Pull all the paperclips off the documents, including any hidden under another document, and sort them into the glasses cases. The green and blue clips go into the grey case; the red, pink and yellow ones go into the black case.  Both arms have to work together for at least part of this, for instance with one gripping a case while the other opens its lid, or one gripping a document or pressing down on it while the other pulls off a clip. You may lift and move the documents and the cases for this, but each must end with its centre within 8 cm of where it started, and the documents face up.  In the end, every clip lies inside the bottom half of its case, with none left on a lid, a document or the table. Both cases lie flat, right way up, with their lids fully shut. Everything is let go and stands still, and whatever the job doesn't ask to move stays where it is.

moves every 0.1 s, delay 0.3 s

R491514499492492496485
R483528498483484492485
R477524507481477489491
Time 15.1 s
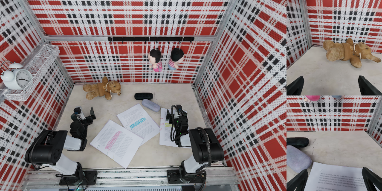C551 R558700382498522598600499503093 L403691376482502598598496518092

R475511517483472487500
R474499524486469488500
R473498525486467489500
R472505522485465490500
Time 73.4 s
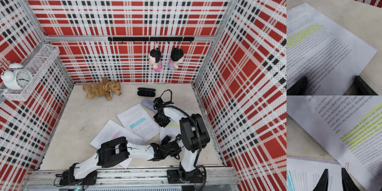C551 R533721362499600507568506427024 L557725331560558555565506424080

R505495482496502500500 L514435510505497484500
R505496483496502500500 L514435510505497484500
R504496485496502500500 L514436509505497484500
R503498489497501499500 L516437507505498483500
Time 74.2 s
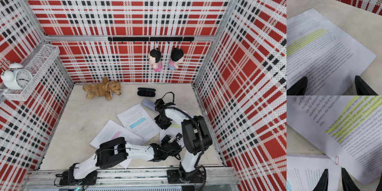C551 R535720357498600503564503424024 L557719332559554560568505427080

L501506499
L499509499
L499509498
L499509498
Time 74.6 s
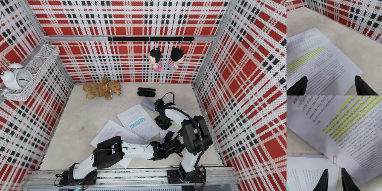C551 R535720356498600502564502423024 L561707333565545562569499428080

L500509497
L499509497
L499508498
L499508499
L498508499
L498508499
L498507500
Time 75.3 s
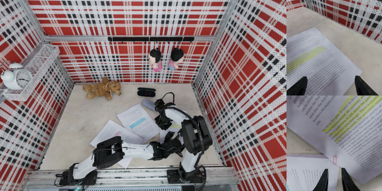C551 R535720356498600502564502423024 L561707333565545561569499427080

L499505500
L500504500
L500504500
R500503503501501501500 L504508503
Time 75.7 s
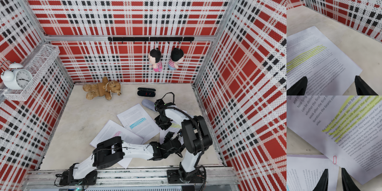C551 R535720356499600502564502423024 L561708333565546560568499427080

R499505505 L508513506500501502500
R499510504 L517521513
R500514502 L524522522
R501518499 L526520527501499499500
R502520498 L523519527
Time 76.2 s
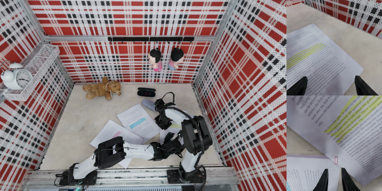C551 R535720357498600504564504423024 L562712333565547560568500427080

R502519497 L518515520501499499500
R502517497498501500500 L514511512501501498500
R501514499 L509509507
R501511500 L506508505
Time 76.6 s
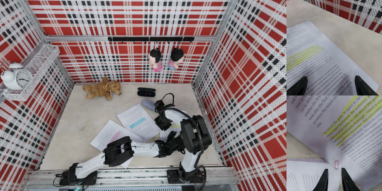C551 R535724357498600504564504423024 L569721341564547561569499427080

R501509499 L504506505501500499500
R502508499 L502509504
R502507498 L500509504
R502507498 L500510503
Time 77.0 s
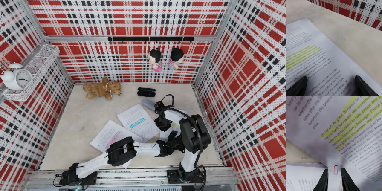C551 R535726357498600504564504423024 L571725342565546561568499427080

R502507498 L499510503
R501506497 L499510503
R501504498 L499510503
R500502499 L499510503
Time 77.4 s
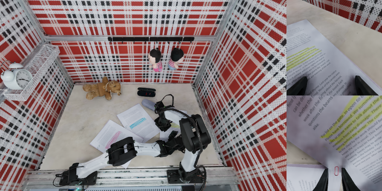C551 R535727357498600504564504423024 L572725342566544561568499427080

R500502499 L498510502
R500502499 L497510502499500503500
R500502499 L496509501499500503500
R500502499 L496509501499500503500
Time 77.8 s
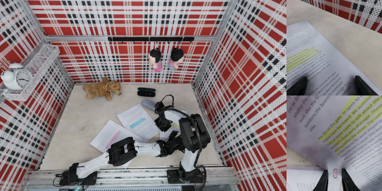C551 R535727356498600503564503423024 L572725343566544561568499427080

R500502499 L496509501499500503500
R500502499 L496508501499500503500
R500502499 L496508501
R500502499 L496508501
R500502499 L496508501
L496508501
L496507501
L497507501
L497506501
L497506501
L497506501
L497506501
L497505501
L498505501
L498505500
L498505500
L498505500
L498505500
L498505500
R500501499499500500495 L498507500
R500501499499500500495 L498508500
R500501499499500500495 L497510499
R499501500500499500495 L497513499
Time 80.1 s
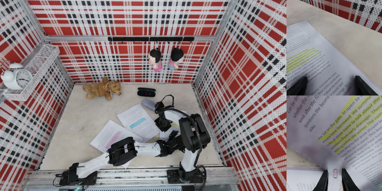C551 R535727356498600503564503423024 L572725343566544561568499427080

R499500500500499500495 L497513499
R499500500500499500495 L497512499
R499499500500500500495 L497512499
R499498499499499500495 L497512499
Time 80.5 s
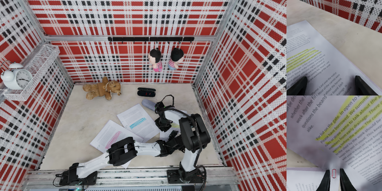C551 R535727356498600502563503423017 L572725343566544561568499427080

R498495499500499501495 L497512499
R498492499500499501495 L497512499
R496491497499499502495 L497513499
R495489496498499503495 L497512499
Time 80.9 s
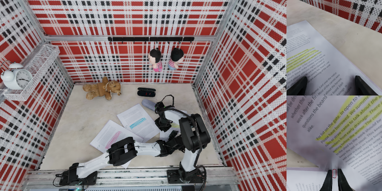C551 R535727356498600502563503423010 L572725343566544561568499427080

R492490495497499504495 L497512499
R490491494496499504495 L497513499
R487491492496499504509 L497513499
R485492491497500504500 L497512499
